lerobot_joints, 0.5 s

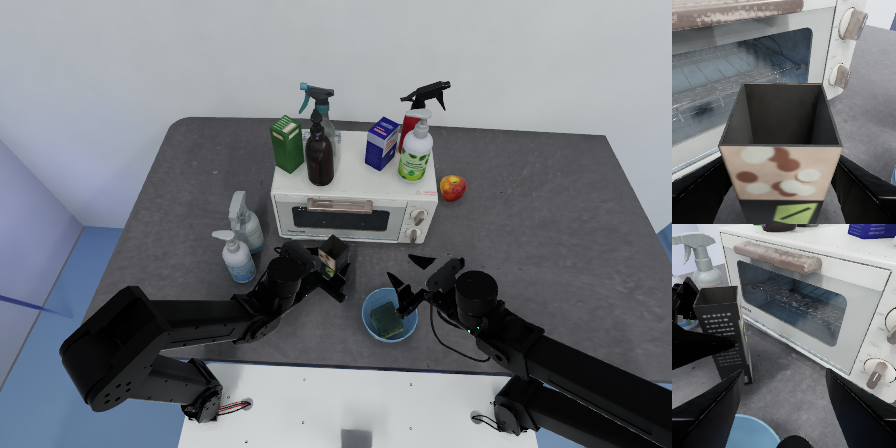R joints 43 52 18 15 3 -1, 247 -89 150, 72 61 -33, 65 -76 0, 61. L joints -43 79 21 39 -4 -1, 288 54 106, 74 -58 -34, -62 -78 0, 65. Camera -125 41 845, 56 1 -83, 3 -100 1
{"right_j1.pos": 43.3, "right_j2.pos": 51.8, "right_j3.pos": 18.5, "right_j4.pos": 14.8, "right_j5.pos": 2.5, "right_j6.pos": -0.6, "right_grip.pos": 66, "left_j1.pos": -42.7, "left_j2.pos": 79.2, "left_j3.pos": 21.2, "left_j4.pos": 38.7, "left_j5.pos": -4.4, "left_j6.pos": -0.5, "left_grip.pos": 70}

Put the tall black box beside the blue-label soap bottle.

{"right_j1.pos": 43.3, "right_j2.pos": 51.8, "right_j3.pos": 18.5, "right_j4.pos": 14.8, "right_j5.pos": 2.5, "right_j6.pos": -0.6, "right_grip.pos": 67, "left_j1.pos": -42.6, "left_j2.pos": 79.3, "left_j3.pos": 21.3, "left_j4.pos": 39.0, "left_j5.pos": -3.8, "left_j6.pos": -0.1, "left_grip.pos": 7}
